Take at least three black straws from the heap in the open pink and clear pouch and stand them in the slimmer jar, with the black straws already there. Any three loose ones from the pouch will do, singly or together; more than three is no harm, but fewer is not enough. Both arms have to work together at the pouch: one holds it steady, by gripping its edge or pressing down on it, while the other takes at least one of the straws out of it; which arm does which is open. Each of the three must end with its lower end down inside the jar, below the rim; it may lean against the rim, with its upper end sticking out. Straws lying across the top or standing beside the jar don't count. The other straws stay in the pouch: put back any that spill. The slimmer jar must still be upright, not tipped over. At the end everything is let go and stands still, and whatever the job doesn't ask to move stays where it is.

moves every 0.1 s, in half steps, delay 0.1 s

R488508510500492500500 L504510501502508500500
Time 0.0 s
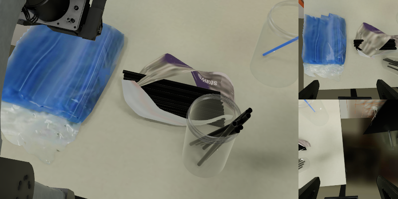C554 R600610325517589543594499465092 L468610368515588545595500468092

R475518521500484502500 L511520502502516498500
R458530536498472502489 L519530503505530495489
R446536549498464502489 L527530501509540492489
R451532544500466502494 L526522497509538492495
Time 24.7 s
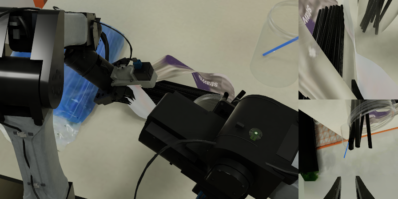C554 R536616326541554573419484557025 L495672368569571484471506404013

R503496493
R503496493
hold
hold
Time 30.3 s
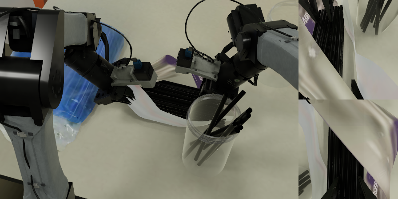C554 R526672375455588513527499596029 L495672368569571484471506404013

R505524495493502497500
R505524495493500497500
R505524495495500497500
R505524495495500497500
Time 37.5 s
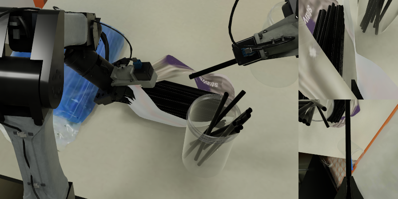C554 R551599349502583556471447580006 L495672368569571484471506404013

R510508478506494456500
R511516492501498461500
R508518499500500467500
R504516501501500471500
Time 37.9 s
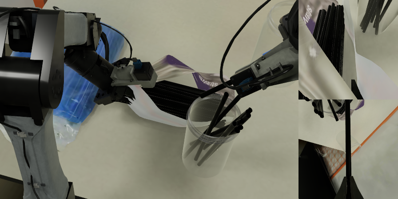C554 R550596341513577562454449573006 L495672368569571484471506404013

R502514500503498471500
R500514498504498469500
R500514502503500473500
R503516507500502478500
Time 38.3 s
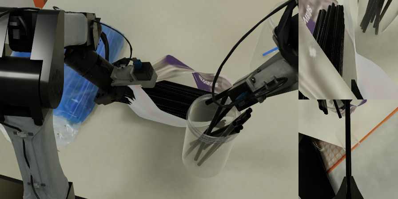C554 R549595339518574565447451570006 L495672368569571484471506404013

R505518513499504484500
R503520514497502486500
R500520512496502489500
R500520510496502489500
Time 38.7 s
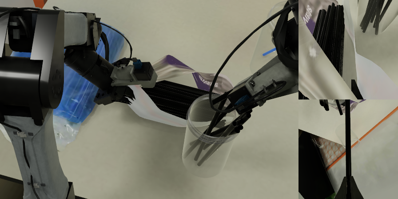C554 R550595339521572566446452569006 L495672368569571484471506404013

R500518510496502491500
R500514510497502493500
R498510509
R497508507
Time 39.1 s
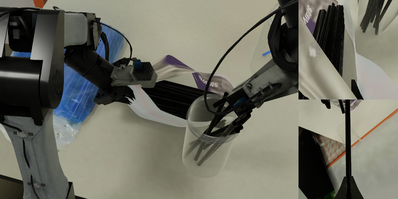C554 R550597340525572565445455570006 L495672368569571484471506404013

R498504502
hold
hold
hold
R490510490499498494500 L500500500500500500522
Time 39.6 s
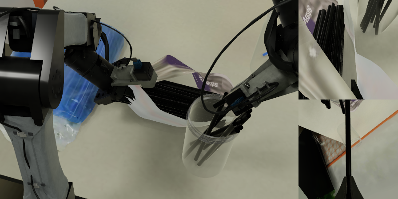C554 R550597340526572565444456571006 L495672368569571484471506404013

R482520479497496486500 L500500500500500500522
R467536478500498476500 L500500500500500500511
R462544481503502471500
R469538485507506472500
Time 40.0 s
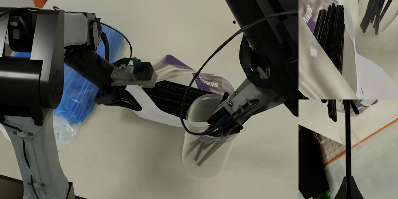C554 R544603338528571564436464568006 L495672368569571484471506404034

R471542497507510472500
R469548506507512472500
R463556509507510470500
R479534508507510480500
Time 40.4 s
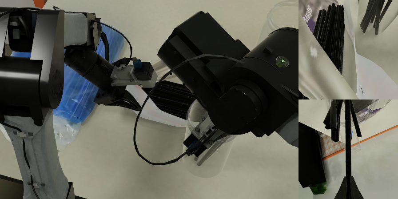C554 R536612337539566564431475568006 L495672368569571484472506404034

R483534507507508482500
R479542506508508480500
R469560506505506475500
R477546506505506481500
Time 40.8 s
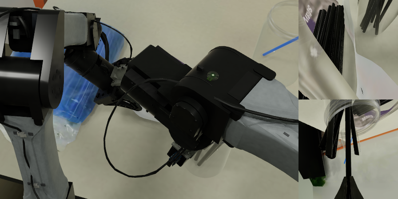C554 R532619338546561564429481568006 L495672368569571484472506404034

R487536508505506485500
R492528510508506488500
R491534508506504487500
R489534508504504487500
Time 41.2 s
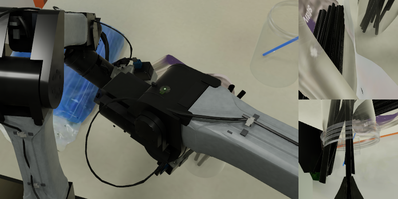C554 R527629339554555564429490569006 L495672368569571484472506404034

R491526508504504491500
R493518507505502493500
R497514507505502493500
R497514507505502493500
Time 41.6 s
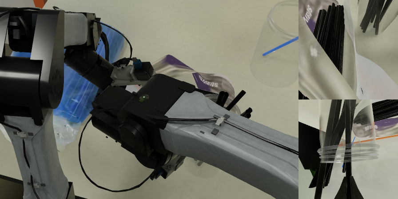C554 R526634340557552563429493570006 L495672368569571484472506404034

R498516509505502493500
R498516509505502493500
R497514507503502493500
R499508504
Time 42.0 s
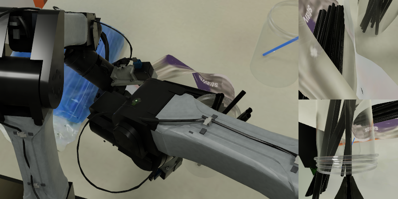C554 R525637341559550563429495570006 L495672368569571484472506404034

R501502504
R500498502
hold
hold
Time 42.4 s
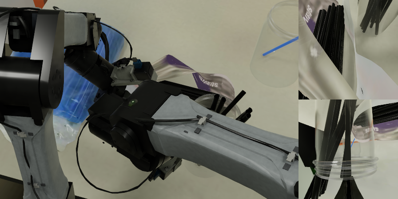C554 R525638341560549563429496571006 L495672368569571484472506404034

R500498502504500499514 L500494500
R500500502504500499514 L500490500
R500500500502500498514 L500478502
R500500500500500500507 L501468504
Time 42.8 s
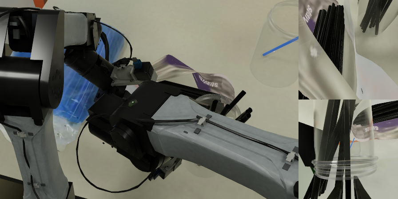C554 R525637341560548564429495571019 L495672368569571484472506404034

R495478495502496502500 L495442515506500499500
R492456487503490504500 L490418524512498498500
R500414476506482509500 L481396538518496499500
R512374467508476513500 L472386546520496498500
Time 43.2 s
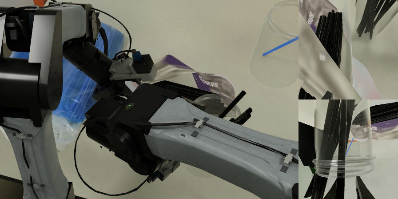C554 R524636340559548565427495569025 L494665367569570481472501404034

R535376457509476515500 L470398548520496498500
R543406457508480511500 L473420542520498500500
R543444459503484504500 L478436533516500501500
R538470466500488498500 L482448526514500501500
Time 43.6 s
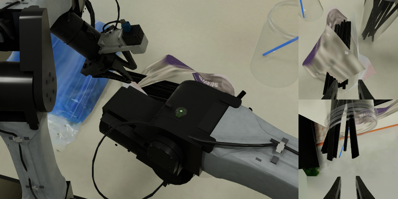C554 R527620335548548573422485561025 L490652373570570486475505403034

R530480474498490498500 L484458523512500500500
R526482477500492500500 L485468517508500500500
R522486478 L487472517508500500500
R521488480 L489478516508500500500
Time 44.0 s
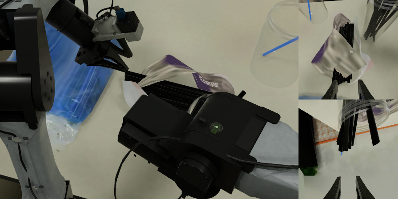C554 R532617330545548575419486557025 L488646375570571489476508403034

R521490482 L490482514506500501500
R521490482 L490484512
R521490482500496502500 L490484514
R521490482 L488484514
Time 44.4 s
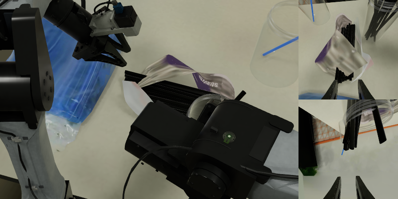C554 R534617328544548576418486556025 L487643377570571490476510404034

R517490485 L490490514
R512490490 L492496512
R509492492 L494498509
R509492494 L493498507
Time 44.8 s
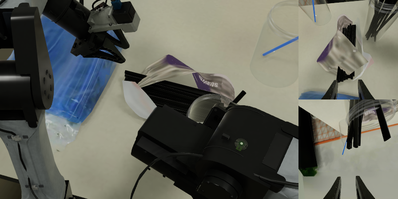C554 R535616327543548577418485555025 L487641377570571490476511404034

R509492494 L493498507
R509492494 L493498507
R509494494 L495498507
R506498497 L498500502
hold
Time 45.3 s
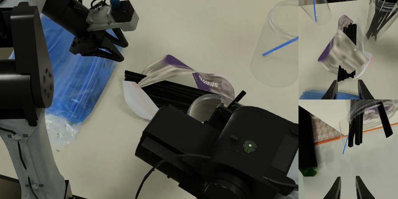C554 R536615326542548577418484555025 L486641378570571491476512404034

hold
hold
hold
hold
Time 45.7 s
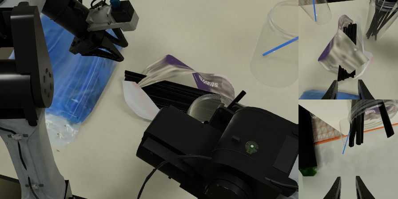C554 R537615326542548577418485554025 L486641378570571491476512404034

hold
hold
hold
hold
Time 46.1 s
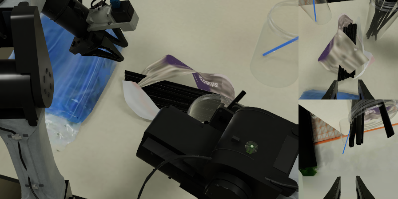C554 R537615326542548577418485554025 L486641378570571491476512404034

hold
hold
hold
hold
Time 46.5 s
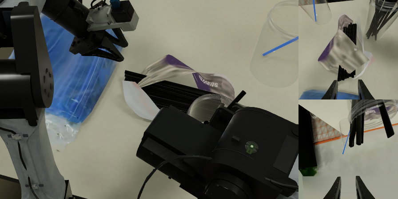C554 R537616326542548577418485554025 L486641378570571491476512404034

hold
hold
hold
hold
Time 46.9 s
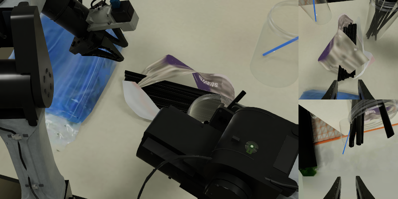C554 R537616326542548577418485554025 L486641378570571491476512404034

done
